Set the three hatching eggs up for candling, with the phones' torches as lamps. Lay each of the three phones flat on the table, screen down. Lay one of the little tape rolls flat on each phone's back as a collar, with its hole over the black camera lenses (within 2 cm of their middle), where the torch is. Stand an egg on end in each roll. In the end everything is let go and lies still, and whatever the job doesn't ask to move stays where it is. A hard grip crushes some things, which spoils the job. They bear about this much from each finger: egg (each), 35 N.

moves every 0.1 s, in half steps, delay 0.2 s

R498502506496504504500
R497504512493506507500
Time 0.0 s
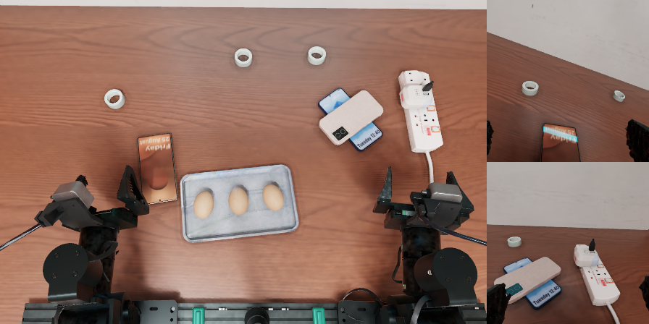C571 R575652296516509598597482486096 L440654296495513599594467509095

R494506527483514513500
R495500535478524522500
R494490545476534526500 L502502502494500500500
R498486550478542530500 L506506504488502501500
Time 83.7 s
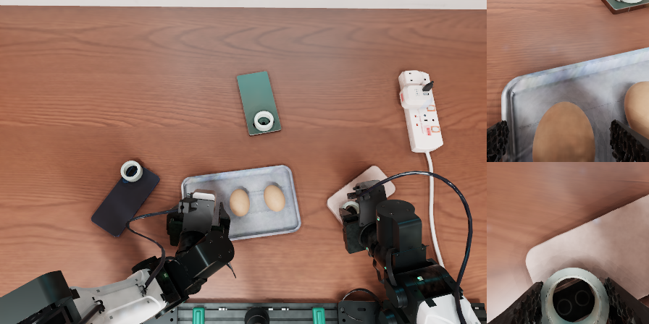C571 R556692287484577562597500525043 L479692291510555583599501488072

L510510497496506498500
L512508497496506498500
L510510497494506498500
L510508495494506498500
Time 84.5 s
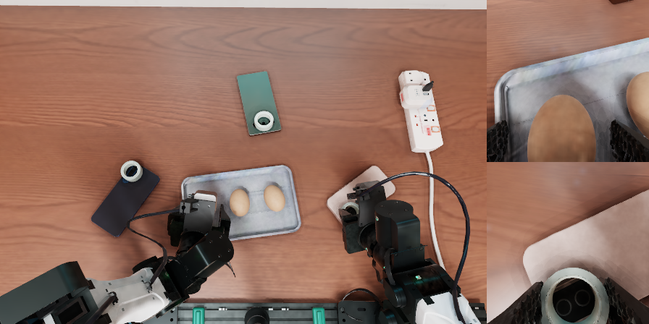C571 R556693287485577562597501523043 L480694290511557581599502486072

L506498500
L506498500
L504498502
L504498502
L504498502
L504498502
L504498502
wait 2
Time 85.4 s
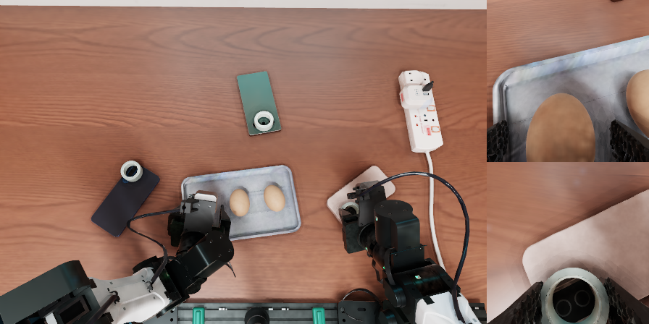C571 R556693287485577562597501523043 L480694290511557581599501485072

hold
hold
R502500500502500498530 L500498502500500500495
R502498502502500498530 L500498502500500500495
R498498500500498500516 L502496502502500500492
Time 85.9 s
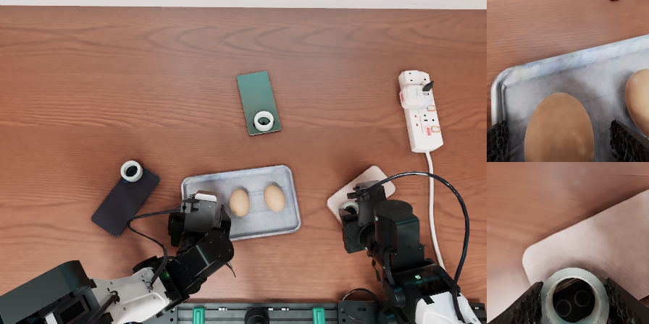C571 R557693287486577562597500522056 L480694290512558581599501485070

R494500498 L502496502502500500492
R494498498 L500496502502500500492
R494500498 L498496502502498500492
R494500498 L500498502502500500492
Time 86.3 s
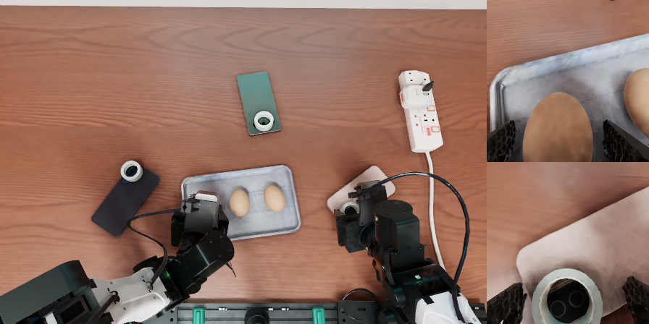C571 R557693287487577562598499522072 L480694290512558581599501485058

R496500498 L500498502502500500492
R496498500 L498498502502498500492
L498500500500498500492
L498500500500498500492
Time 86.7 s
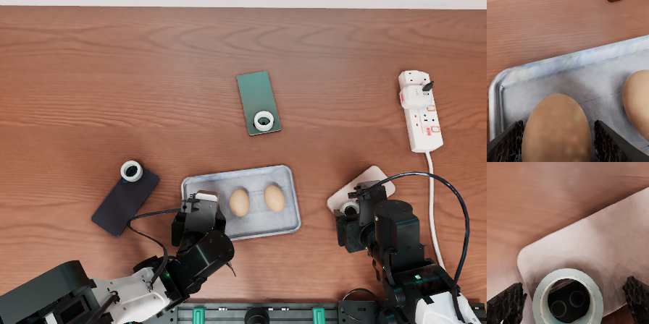C571 R557693287487577562597499522072 L481694290512557581599501485046

L498500500500500502492
L498500502500498500495
L498500500500500502495
L502488504504500496506
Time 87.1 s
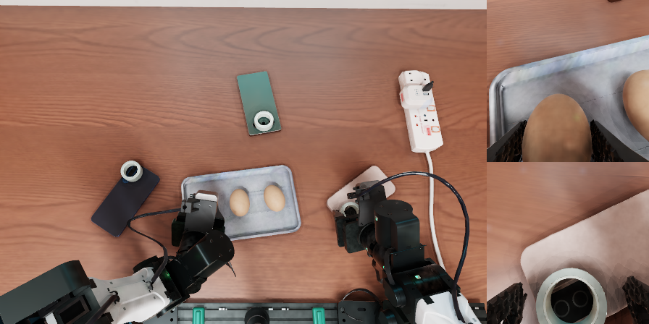C571 R557693287486577562597500523072 L480694290512557581599501485043

L506478505505500492500
L515452511511498481500
L521434514516498475500
L517428517510492469500
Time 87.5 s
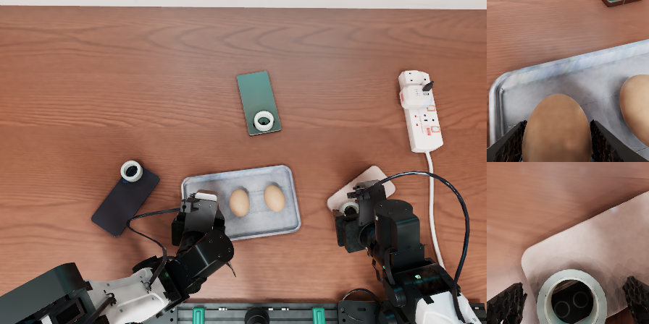C571 R557692287486577562597500523072 L481691291514556582599498485043

L507434517499488468500
L493446517487480465500
L489456517479476462500
L487468515473476458500
